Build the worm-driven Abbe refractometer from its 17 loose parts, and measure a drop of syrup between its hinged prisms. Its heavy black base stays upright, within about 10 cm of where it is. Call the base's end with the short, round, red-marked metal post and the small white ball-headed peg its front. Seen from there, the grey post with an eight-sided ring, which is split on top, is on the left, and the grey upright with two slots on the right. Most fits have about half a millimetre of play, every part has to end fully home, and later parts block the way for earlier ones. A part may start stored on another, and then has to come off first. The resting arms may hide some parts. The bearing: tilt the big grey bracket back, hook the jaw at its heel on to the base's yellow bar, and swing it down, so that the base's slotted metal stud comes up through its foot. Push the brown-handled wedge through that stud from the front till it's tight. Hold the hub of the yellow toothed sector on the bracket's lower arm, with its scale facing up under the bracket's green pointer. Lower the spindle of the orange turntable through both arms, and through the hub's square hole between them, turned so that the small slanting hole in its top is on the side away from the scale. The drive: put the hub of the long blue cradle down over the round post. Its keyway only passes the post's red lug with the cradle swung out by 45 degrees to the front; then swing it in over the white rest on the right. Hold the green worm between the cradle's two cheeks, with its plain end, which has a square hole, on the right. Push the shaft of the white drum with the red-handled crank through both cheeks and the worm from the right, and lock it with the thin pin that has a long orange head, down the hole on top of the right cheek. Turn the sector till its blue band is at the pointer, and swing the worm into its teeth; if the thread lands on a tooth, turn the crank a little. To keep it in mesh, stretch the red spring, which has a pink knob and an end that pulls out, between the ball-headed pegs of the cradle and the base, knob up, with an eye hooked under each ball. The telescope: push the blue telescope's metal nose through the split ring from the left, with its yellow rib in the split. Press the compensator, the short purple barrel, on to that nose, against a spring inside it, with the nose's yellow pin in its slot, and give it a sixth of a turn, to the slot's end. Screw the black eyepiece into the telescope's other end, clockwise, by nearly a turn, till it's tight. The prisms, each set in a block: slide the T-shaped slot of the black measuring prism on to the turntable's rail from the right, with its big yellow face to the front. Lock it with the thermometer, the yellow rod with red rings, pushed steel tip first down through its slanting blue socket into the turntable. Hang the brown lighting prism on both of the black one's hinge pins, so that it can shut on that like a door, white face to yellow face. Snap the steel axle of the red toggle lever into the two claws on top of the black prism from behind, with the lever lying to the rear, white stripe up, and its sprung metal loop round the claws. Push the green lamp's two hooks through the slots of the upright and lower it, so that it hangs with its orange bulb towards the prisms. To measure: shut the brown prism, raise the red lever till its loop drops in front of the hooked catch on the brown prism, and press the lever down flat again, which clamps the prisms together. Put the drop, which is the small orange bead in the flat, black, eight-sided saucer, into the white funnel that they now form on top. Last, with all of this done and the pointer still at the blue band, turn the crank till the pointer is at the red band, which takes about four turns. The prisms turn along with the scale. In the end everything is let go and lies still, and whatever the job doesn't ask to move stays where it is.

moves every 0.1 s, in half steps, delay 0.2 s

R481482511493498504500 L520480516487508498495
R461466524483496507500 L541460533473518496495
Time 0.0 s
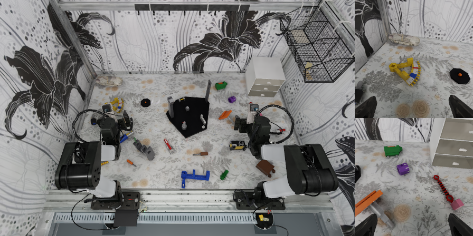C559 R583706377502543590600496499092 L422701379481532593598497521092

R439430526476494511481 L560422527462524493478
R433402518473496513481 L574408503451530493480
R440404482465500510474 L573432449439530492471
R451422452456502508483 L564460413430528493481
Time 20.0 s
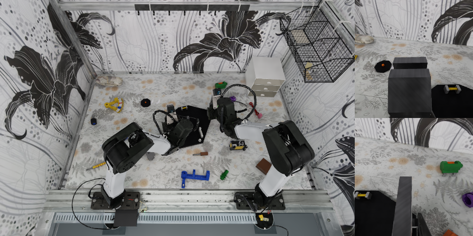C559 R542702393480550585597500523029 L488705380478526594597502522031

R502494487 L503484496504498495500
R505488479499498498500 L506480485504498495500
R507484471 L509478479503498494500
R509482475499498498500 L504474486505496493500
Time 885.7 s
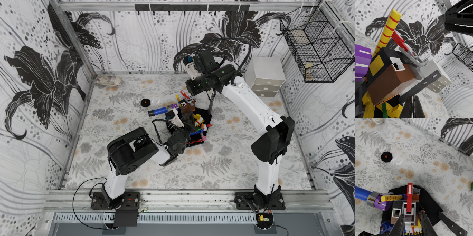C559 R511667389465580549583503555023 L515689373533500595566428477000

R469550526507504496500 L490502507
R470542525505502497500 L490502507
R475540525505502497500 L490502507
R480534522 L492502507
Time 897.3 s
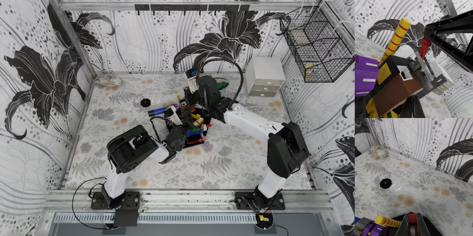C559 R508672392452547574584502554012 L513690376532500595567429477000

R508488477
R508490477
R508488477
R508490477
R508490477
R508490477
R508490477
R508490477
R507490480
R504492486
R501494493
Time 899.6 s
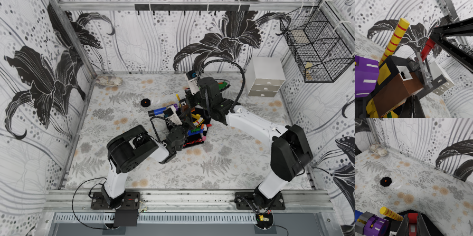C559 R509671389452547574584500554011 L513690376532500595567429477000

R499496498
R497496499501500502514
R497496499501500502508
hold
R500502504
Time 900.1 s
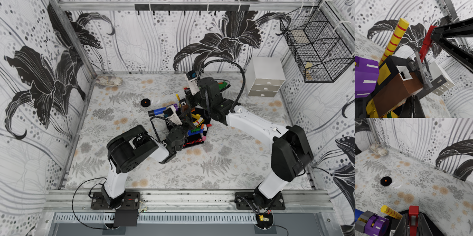C559 R509670389452547574584500555022 L512690376532499595567429477000

R501506506
R500506504
R500506504
R500504504
R499502507
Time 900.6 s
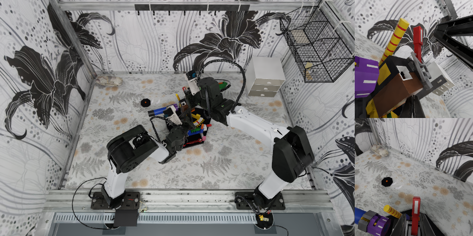C559 R509670388452547574584500555020 L512690376532499595567429477000

R505504497502502504500
R509504488505502504500
R509502491505502504500
R506488494511502508500
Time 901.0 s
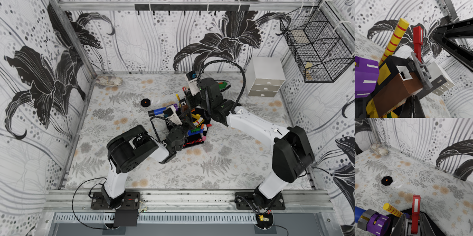C559 R510672387452548574584499555020 L512690376532499595567429477000

R504480498512502509500
R507484496512502509500
R501482502511502508500
R501482502512502509500
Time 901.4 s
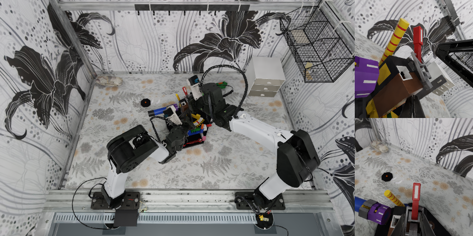C559 R512673384452547574584499555020 L512690376532499595567429477000

R503484501512502509500
R505488497511502508500
R504484500511502508500
R498482505509502509486
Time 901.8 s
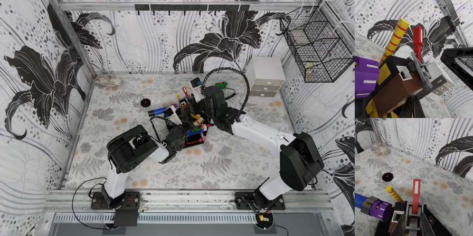C559 R513673382451544575584499555020 L512690376532499595567429477000

R498482508508502507486
R497484511507502505495
R496488509506502506500
R496488509506502506500
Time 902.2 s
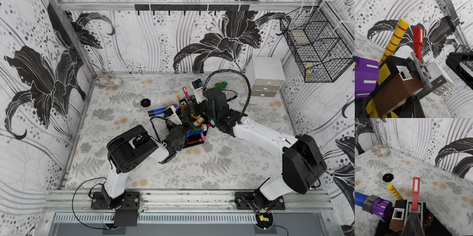C559 R513673381451543576584499555003 L512690376532499595567429477000

R496488509506502506500
R496488509505502504500
R497488511505502504500
R498492508505500504500
R498492508505500504500
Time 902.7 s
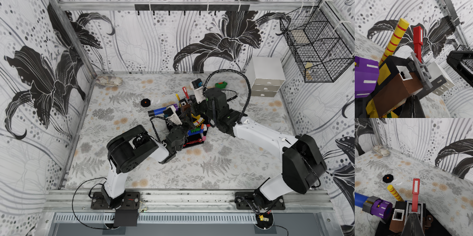C559 R513672381451542576584499555003 L512690376532499595567429477000

R498492508
R498494508
R498494508
R499494507
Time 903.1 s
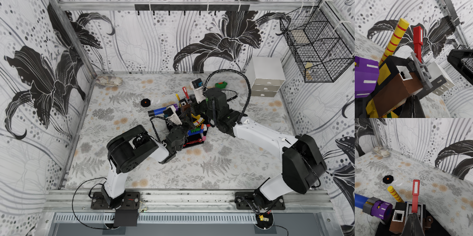C559 R513672382450541577584500555003 L512690376532499595567429477000

R499496507
R499496507
R499496507
R499496507
R498496505
R498498505
R498500505
R500502504
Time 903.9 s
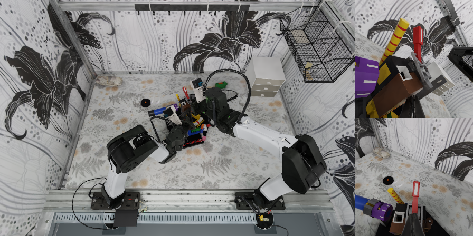C559 R513671382450540577584500555003 L512690376532499595567429477000

R500502504
R499502503
R499504503
R500502504
R500504504
R500504504
R499502503
R497502515494502497500
R494500526485502492500
R488498536478502489500
R483506539474500485500
R486530533467500481500
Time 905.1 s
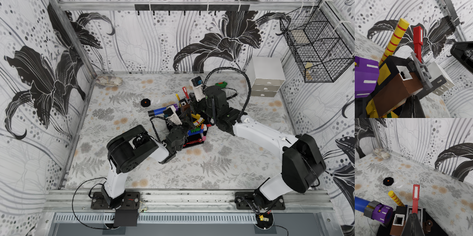C559 R511667384451541577584500554003 L512690376532499595567429477000

R488550527463500479500
R486558524461500478500
R487558523461500478500
R490558519461500478500
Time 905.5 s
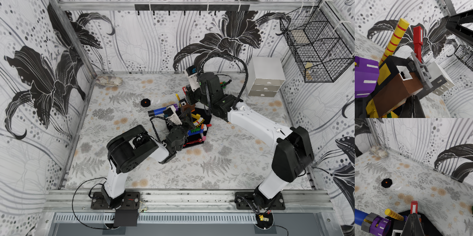C559 R508666390454552572584499554003 L512690376532499595567429477000

R492562515462500480500
R499558507468500483500
R502560504469500485500
R502556504472502486500
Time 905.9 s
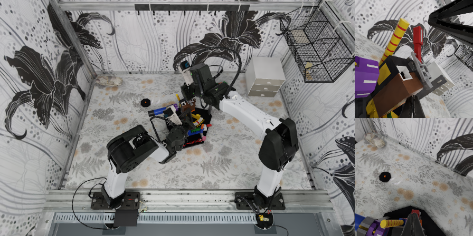C559 R505669394459563566584499554003 L512690376532499595567429477000

R499550507473502488500
R500544504478502489500
R503546501478502489500
R503548501476502490500
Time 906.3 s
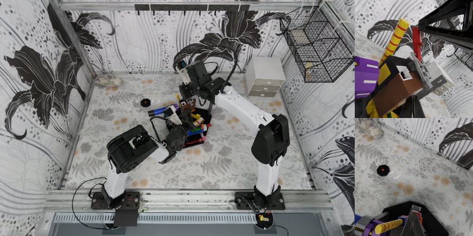C559 R505673395462570561584498554003 L512690376532499595567429477000

R502552504475502488500
R501554502475500488500
R504550498479500491500
R505544497482500492500
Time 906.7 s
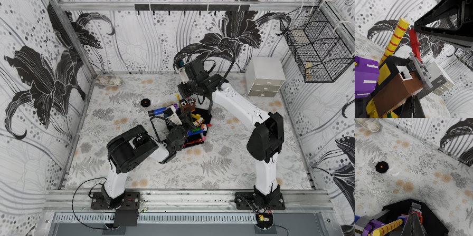C559 R504674396465574557584498554003 L512690376532499595567429477000

R507538496484502495500
R504534500486502496500
R504534500486502496500
R503534501488502495500
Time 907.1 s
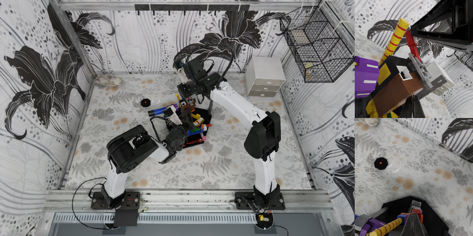C559 R504676396466576555584498554003 L512690376532499595567429477000

R503532501489502497500
R503532501489502497500
R503534501489502497500
R503532501489502497500
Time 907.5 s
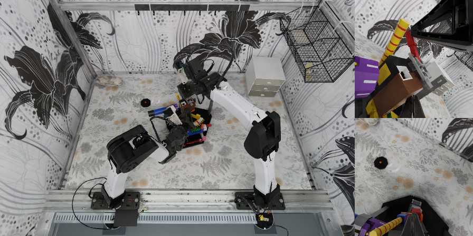C559 R505676396466577555584498554003 L512690376532499595567429477000

R503534501489502497500
R503534501489500497500
R503532501489502497500
R503532501489502497500
R503534501489502497500
R505536504489500497500
R507540505487500498500
R507540505489500497500
R506540506489500497500
R502540504489500497500
R501540502489500497500
R501540502489500497500
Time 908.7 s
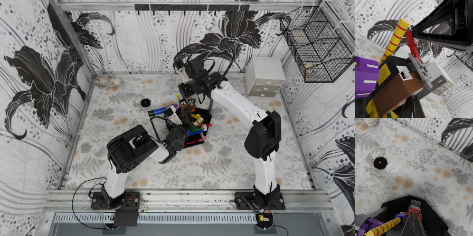C559 R505676396466577555584499554003 L512690376532499595567429477000

R501540502489500497500
R501540502489500497500
R501540502489500497500
R501536502491500496500
R503524501492500498500
R503508496
R503506496
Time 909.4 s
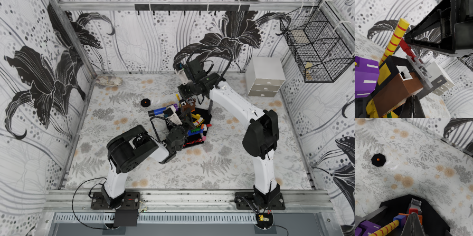C559 R505680397467579552584500554003 L512690376532499595566429477000

R503506496
R503506496
R503506496
R503506496
R503506496
R503506496
R503506496
R503504496
R503504496
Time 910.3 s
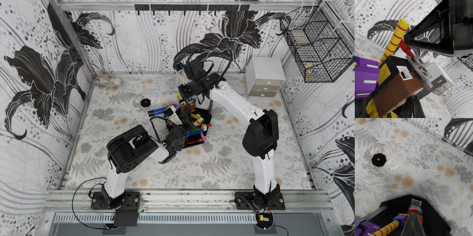C559 R505680397466579552584500554003 L512690376532499595566429477000

R501494493 L500500484498502501500
R500488491499502498500 L499500473497504499500
R500482491 L500498466497506499500
R499480494 L509492470498506496500
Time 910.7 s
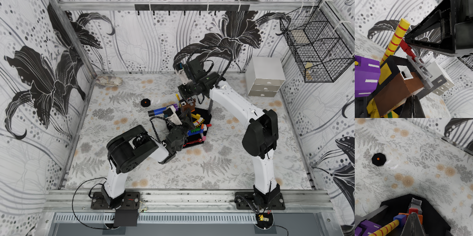C559 R506680396467580551584501554003 L511691375531501595567429478000

R503476494504504500500 L518488470500510496500
R502474492505506502500 L523484467502512495500
R501472490505506502500 L524482464502514495500
R503468485505508502500 L529480461503516494500
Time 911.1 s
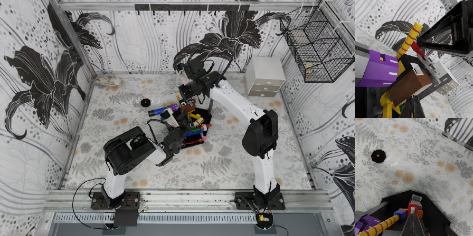C559 R506680395468581549585501553003 L507692374528503596569430482000

R506466481506508499500 L542476456502524492500
R506464478506506499500 L551474456504528491500
R507464480506504499500 L554474461504528491500
R507466483506502499500 L559474466504528491500
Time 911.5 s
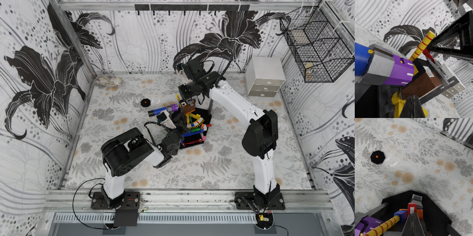C559 R506680395469581550586502550003 L503693372523504597571430487000

R506466485507502501500 L561474467504528491500
R507466487507502501500 L561474467504528491500
R507466487507502501500 L561476467504530491500
R507464487507502501500 L561476467504530491500
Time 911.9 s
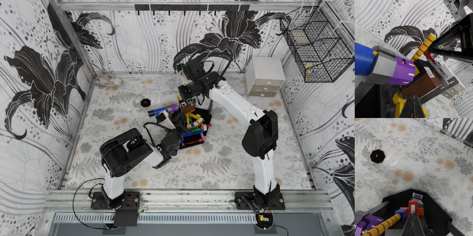C559 R506680394470582549587502550003 L503692372522504597570430487000

R507464487507502501500 L561476467504530491500
R507464487509502500500 L561476467504530491500
R507464487509500500500 L561476467504530491500
R507466487509500500500 L561476467505530493500
R505466488509500500500 L554478473505526493500
R505466488509500500500 L541482482503520494500
R505466488509500500500 L532484487504518495500
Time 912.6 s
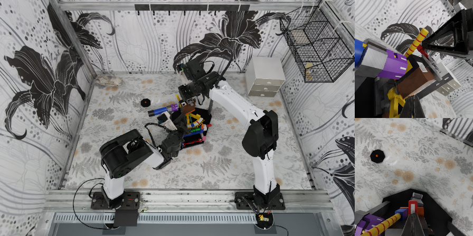C559 R507680394470582549587502549003 L506691370527503596569429483000

R505466488509500500500 L532486487504518495500
R505466488509500500500 L532486487504518495500
R505464488509500500500 L532486487503518496500
R505464488509500500500 L530488488503516496500
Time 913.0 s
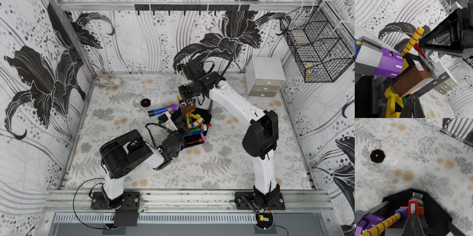C559 R507680394470582549587502549003 L506691370527503596568429483000

R502466492507500501500 L530488488503516496500
R501468497508500502500 L530490488503516496500
R500468500510502501500 L530490488503516496500
R498466501511500503500 L530490488503516496500
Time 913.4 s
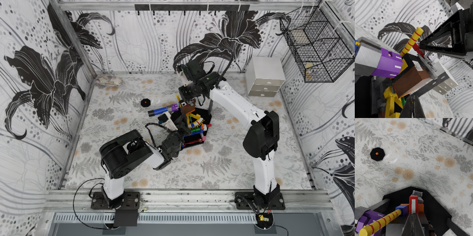C559 R507680392471583548587502550003 L506691370527503596568429483000

R498466501511500503500 L530490488503516496500
R498466501511500503500 L530490488503516496500
R498466501511500503500 L528490489503516496500
R498466501511500503500 L521490493501512497500
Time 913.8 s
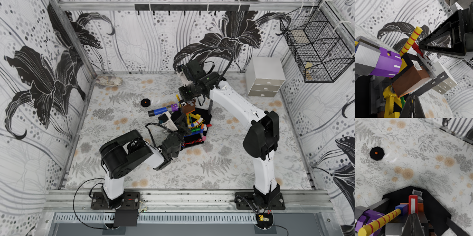C559 R507680393471583548587501549003 L507690369529502596567428481000

R498466501511500503500 L513494495502508499500
R498466501511500503500 L508494498
R498468501509500504500 L506494499
R497474504508500502500 L506494499
